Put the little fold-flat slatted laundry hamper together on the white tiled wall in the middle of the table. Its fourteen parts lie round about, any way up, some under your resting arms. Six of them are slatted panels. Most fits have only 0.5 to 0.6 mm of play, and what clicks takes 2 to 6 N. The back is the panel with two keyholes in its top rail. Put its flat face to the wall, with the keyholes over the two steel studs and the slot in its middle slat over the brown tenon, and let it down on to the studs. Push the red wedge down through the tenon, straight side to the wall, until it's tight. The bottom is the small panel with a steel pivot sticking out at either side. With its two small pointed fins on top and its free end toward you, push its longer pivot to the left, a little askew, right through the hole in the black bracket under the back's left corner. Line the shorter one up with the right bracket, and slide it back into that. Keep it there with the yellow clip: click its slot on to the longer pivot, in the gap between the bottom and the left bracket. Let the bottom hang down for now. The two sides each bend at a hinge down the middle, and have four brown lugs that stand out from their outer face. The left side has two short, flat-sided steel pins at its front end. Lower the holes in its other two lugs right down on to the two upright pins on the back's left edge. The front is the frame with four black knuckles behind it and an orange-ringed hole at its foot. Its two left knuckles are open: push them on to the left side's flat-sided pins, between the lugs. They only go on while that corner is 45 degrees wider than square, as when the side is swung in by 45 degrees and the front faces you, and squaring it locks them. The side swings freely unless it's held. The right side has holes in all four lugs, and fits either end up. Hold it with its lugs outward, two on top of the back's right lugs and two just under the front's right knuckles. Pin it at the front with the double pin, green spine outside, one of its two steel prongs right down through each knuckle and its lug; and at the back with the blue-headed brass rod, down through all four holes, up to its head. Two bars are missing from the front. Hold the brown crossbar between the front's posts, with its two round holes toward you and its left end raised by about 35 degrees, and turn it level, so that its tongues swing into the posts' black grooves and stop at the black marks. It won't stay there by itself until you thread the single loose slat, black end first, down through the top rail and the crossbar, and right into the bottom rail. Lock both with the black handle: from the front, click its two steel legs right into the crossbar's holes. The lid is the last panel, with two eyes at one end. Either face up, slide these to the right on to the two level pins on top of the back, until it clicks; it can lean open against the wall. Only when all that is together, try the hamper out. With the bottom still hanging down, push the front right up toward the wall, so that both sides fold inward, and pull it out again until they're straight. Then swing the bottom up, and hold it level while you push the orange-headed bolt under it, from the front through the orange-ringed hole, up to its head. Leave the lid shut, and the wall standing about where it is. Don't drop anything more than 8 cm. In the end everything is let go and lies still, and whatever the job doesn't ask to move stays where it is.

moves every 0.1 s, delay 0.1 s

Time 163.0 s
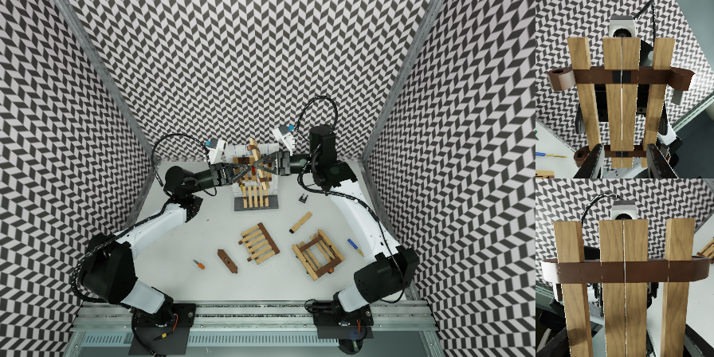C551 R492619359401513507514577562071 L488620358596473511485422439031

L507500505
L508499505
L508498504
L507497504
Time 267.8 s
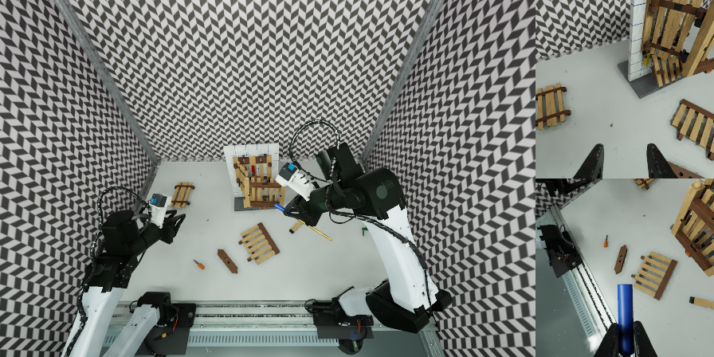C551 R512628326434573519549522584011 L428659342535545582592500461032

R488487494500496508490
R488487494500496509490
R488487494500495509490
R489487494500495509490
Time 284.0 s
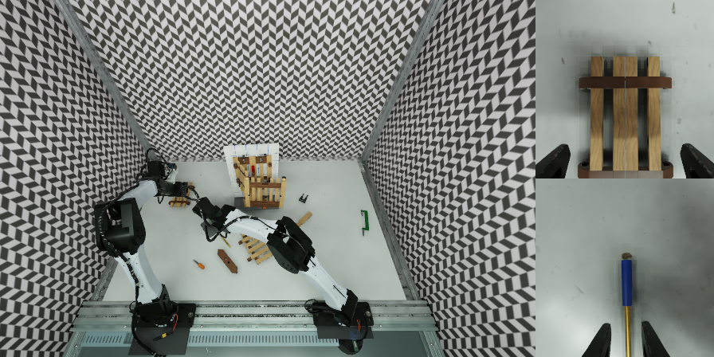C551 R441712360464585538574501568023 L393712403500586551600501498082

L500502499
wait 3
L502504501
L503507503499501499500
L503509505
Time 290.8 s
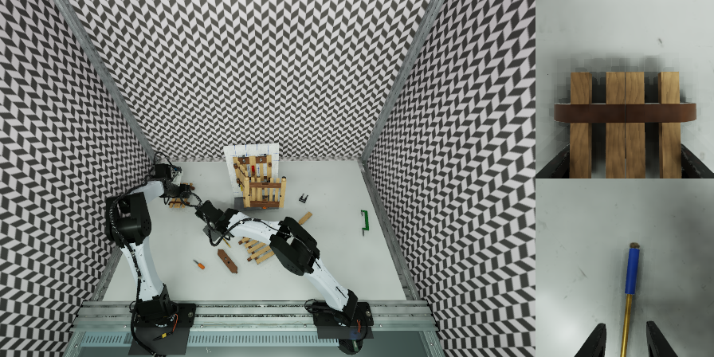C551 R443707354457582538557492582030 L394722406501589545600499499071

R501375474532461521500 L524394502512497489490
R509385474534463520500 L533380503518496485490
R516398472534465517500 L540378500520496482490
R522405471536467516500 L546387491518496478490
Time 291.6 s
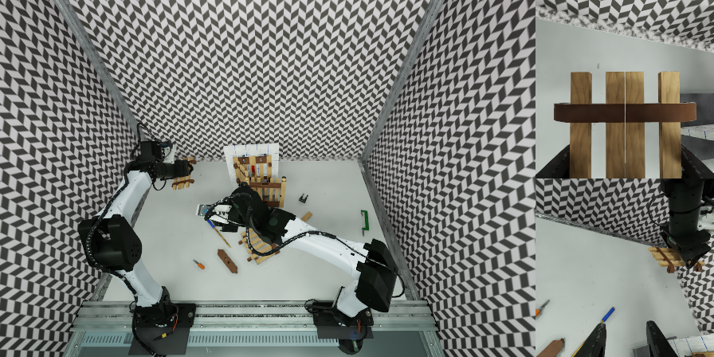C551 R457646338412532535512445582030 L415669402523570567594466503071

R544407459552474520500 L561402463510501463490
R549411455557476520500 L564407457505504459490
R553414453561477521500 L565411452501506455490
R552432471557481517500 L568420446492509452490
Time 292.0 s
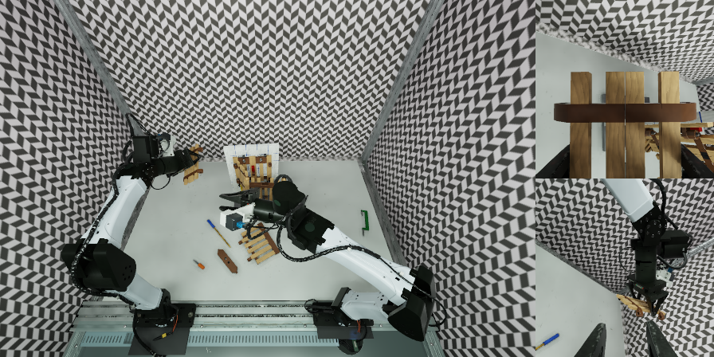C551 R472620330403498523513413548030 L434646391546554570576435500071

R549448490552485513500 L570426442485512450490
R527486528528493505500 L571438442476515451490
R507517556505498499500 L570446443469518454490
R490535561491499496500 L560458452469517462490
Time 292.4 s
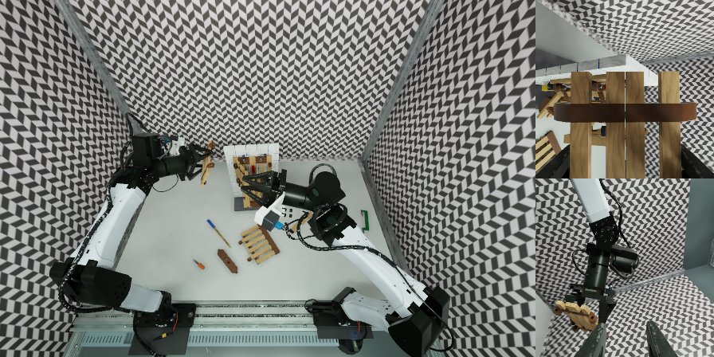C551 R484611339403482516520404517030 L456633377575540553539409513071

R485534555486499496500 L550464461471516470490
R487511530491498500500 L534471476481513480490
R487494515496498502500 L524477487490510488490
R493487503500498503500 L513481493496506493490
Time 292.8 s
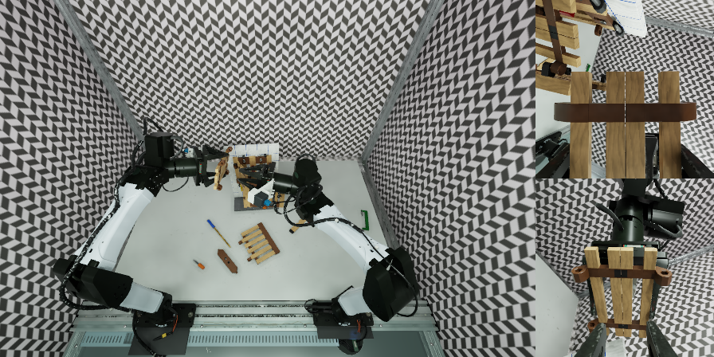C551 R478624356402491519515407532030 L469630369588533534521409535071

R498487500 L507480494501504495490
R499490497 L503478493503503496490
R499491497 L502477493505503496490
R500491497 L502478493505503497490
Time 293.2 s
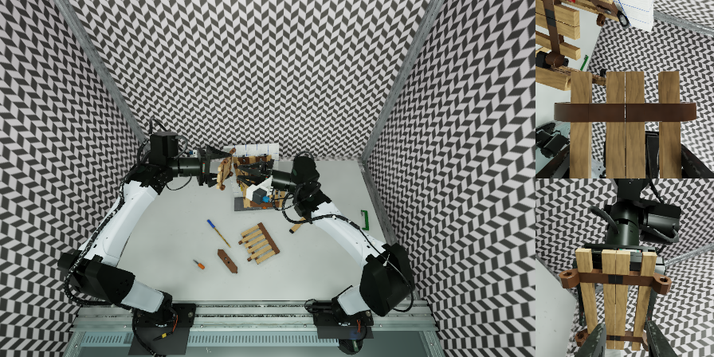C551 R478623356402490519516407532030 L471630369589533532520410538071

R499492498 L502478494506503497490
R500492498 L501480494505503497490
R500494498 L501488495503502498490
R500498498 L500494497
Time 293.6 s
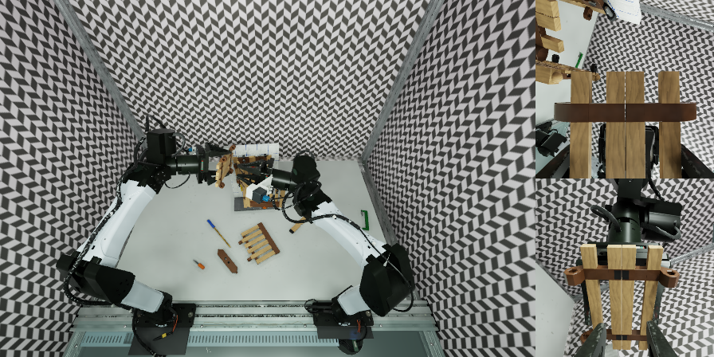C551 R478621356402489518517407531030 L471626368590530531519408535071

L500497498
L500497499
L499497499
L499497499
L499497499
L499498499
L499498499
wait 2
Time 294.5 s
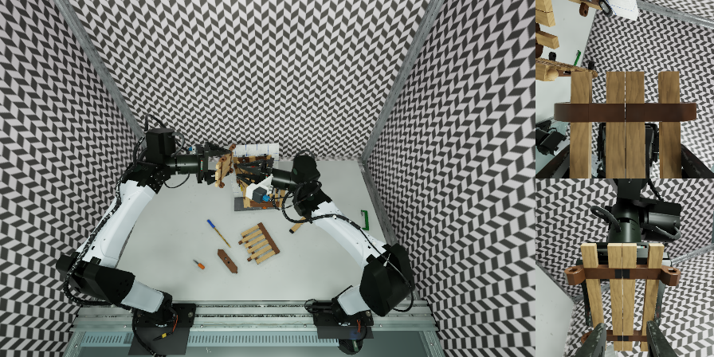C551 R478621356402489518517407532030 L471625367591529530518408534071

hold
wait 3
R494500502
R489499503
R486499505499500500500
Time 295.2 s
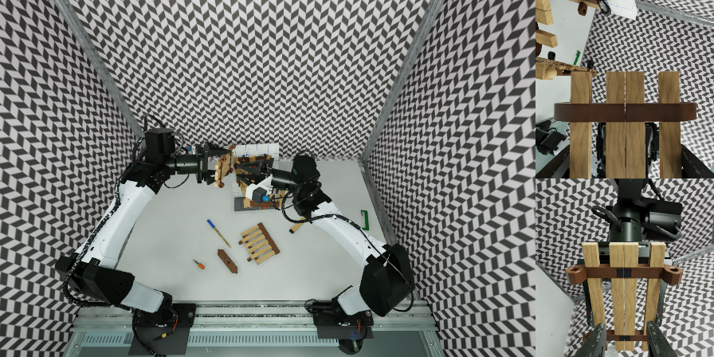C551 R477621355402489517516407532030 L471625367591529530518408534071

R488499508
R490501510498503500500
R491501511498503500500
R490501511498503500500
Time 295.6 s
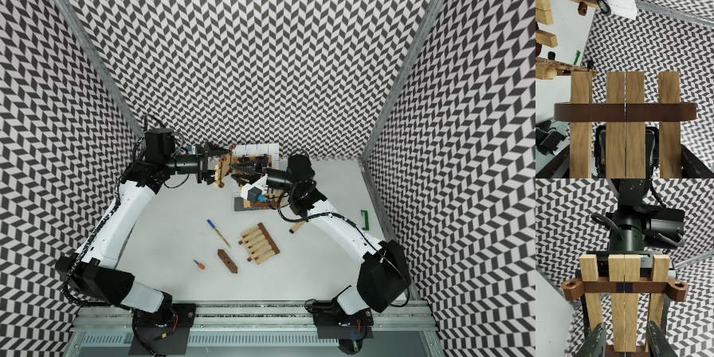C551 R473620355402488515516407532030 L471625367591529530518408534071

R490501511498503500500
R491502511498503500500
R494502510498503500500
R496502509498503500500
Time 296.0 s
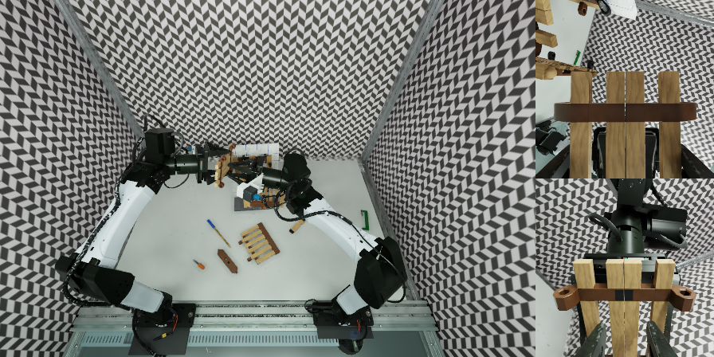C551 R471620356402488515517407532030 L471625367591529530518408534071

R498502508498503500500
R498501508498503500500
R498501508498503500500
R498501507498502500500
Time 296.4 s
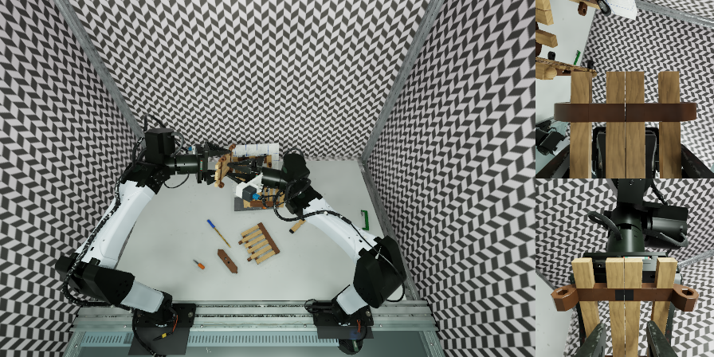C551 R471620356402488516517407532030 L471625367591529530518408534071

R499502506
R499503504
R500502503
hold
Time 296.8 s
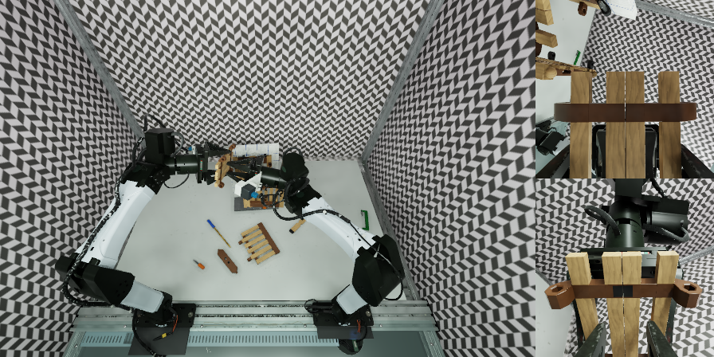C551 R470620358402488518517407533030 L471625367591529530518408534071

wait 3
R498500501501501500500
R496500501
R496500501
R497500500
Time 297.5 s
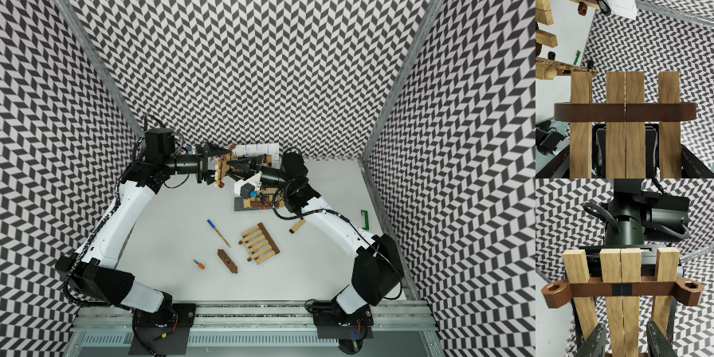C551 R470620358402488518518408534030 L471625367591529530518408534071

hold
hold
hold
hold
hold
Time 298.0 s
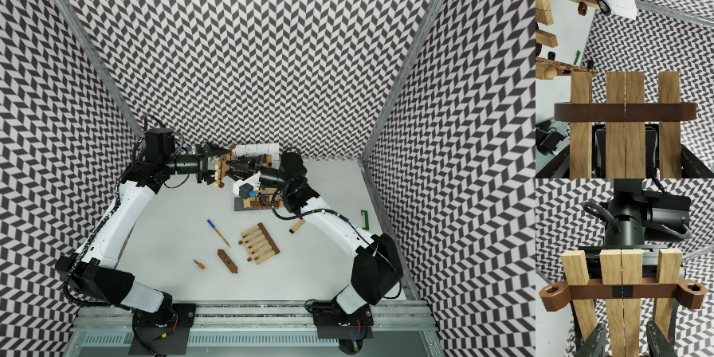C551 R469620358402488519518407533030 L471625367591529530518408534071

hold
hold
hold
hold
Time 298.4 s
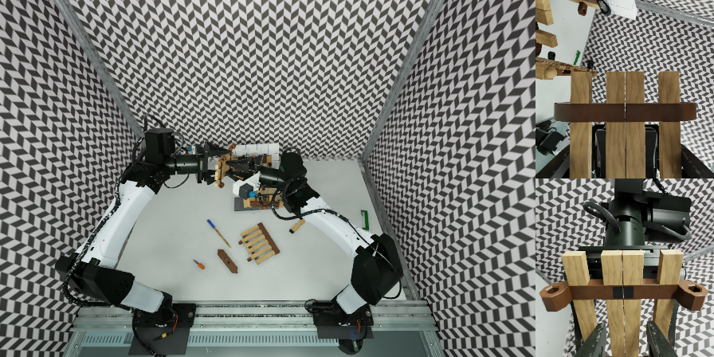C551 R469620358402488518518407533030 L471625367591529530518408534071

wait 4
R497500500
R494499501500500501500
R494499501
R493499502500499501500
R494497502
R495496501
